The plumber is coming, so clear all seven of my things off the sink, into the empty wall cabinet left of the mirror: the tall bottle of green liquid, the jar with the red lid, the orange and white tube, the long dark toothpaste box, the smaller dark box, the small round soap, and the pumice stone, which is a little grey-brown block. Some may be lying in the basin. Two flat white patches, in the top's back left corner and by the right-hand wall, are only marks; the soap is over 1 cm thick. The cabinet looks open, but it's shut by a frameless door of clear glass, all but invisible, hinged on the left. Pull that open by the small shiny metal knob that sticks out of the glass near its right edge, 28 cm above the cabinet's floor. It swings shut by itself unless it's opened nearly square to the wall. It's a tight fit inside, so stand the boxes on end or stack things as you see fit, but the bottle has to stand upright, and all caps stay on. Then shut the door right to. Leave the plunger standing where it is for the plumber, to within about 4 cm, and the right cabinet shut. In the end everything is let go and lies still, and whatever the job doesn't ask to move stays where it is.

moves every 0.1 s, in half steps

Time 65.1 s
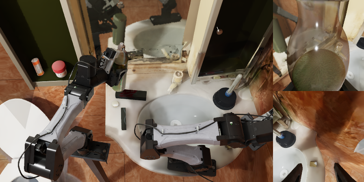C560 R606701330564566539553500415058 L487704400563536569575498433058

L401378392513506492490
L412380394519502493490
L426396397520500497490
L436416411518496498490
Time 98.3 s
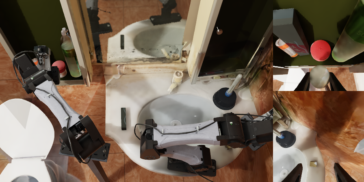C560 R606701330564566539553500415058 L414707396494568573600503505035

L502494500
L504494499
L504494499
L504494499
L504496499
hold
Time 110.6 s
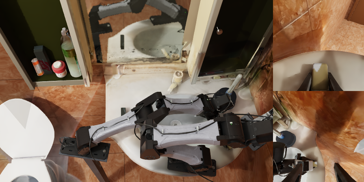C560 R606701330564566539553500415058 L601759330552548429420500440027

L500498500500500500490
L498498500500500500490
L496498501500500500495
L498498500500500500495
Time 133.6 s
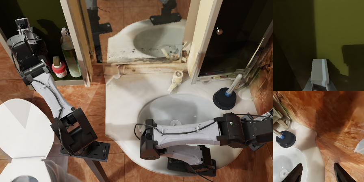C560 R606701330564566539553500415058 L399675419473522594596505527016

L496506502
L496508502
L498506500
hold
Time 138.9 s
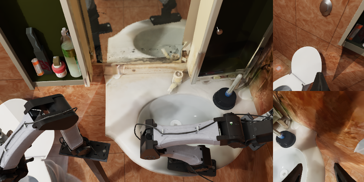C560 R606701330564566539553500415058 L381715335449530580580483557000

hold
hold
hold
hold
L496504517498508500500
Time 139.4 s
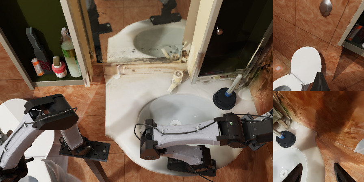C560 R606701330564566539553500415058 L381714335449530581580482557000

L492508533498516498500
L493510555498526498500
L492512562496530499500
L497514551494526499500
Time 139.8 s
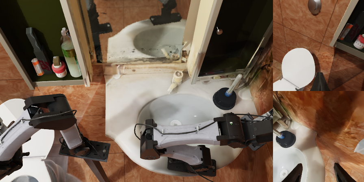C560 R606701330564566539553500415058 L382715344461530587587479546000

L503516536492518497500
L522516513487506496500
L538518501483498492500
L554516497479492493500
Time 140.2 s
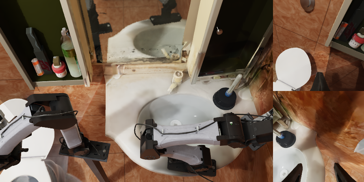C560 R606701330564566539553500415058 L385715349469533589589478540000

L567518501478490489500
L568522499480488484500
L567524501481488480500
L565526504483488476500
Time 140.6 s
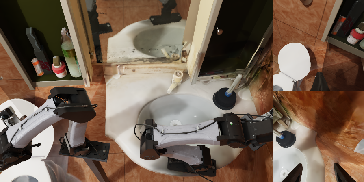C560 R606701330564566539553500415058 L393714350465541584587480546000

L566526508485486476500
L562526508485486476500
L560528508485484476500
L556530509485484476500
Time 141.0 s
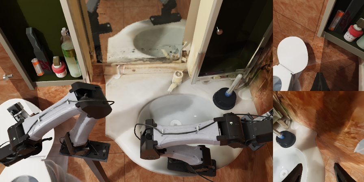C560 R606701330564566539553500415058 L401715352463549579583478552000

L556532509483486476500
L547532502479488477500
L540532495475490477500
L522528483471492478500
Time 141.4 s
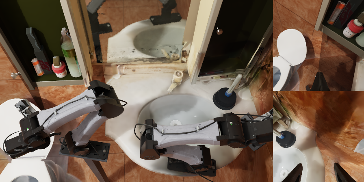C560 R606701330564566539553500415058 L407716353464558573579477557000

L508522471467494480500
L491510459463494483500
L480502452462496487500
L474502455466496488500
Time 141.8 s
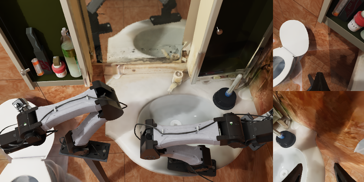C560 R606701330564566539553500415058 L406716350468570564577479560000

L473502461470498490500
L482506470477498493540
L489506475482496498540
L493510481486496500535
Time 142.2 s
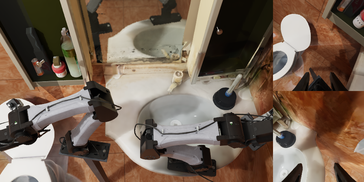C560 R606701330564566539553500415058 L404715347472575560576479561041

L494510485488496502512
L494508485490498501506
L494506487490498501500
L493506489490498503500
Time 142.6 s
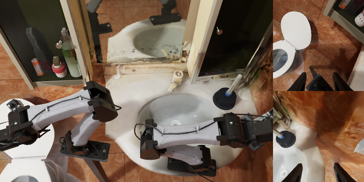C560 R606701330564566539553500415058 L405716346473577558576480562049

L493502491493498505500
L491500493495498505500
L491498495497500506500
L492498497499500506500
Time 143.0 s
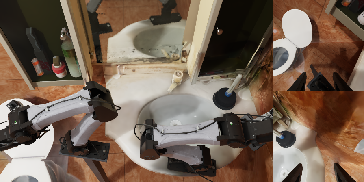C560 R606701330564566539553500415058 L404717345473578556575481563049

L494498499
L496498499
hold
hold
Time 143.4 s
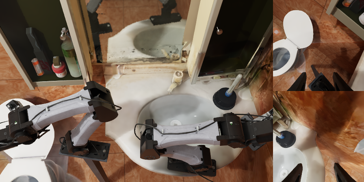C560 R606701330564566539553500415058 L404717345472578556575482563049

hold
hold
hold
hold
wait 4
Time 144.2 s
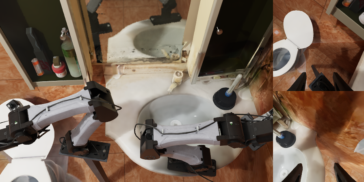C560 R606701330564566539553500415058 L404717345472578556576483563049

hold
hold
hold
hold
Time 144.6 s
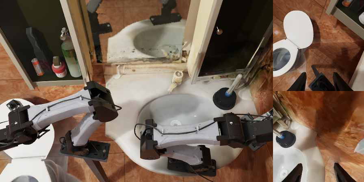C560 R606701330564566539553500415058 L404717345472578556576483563049

done
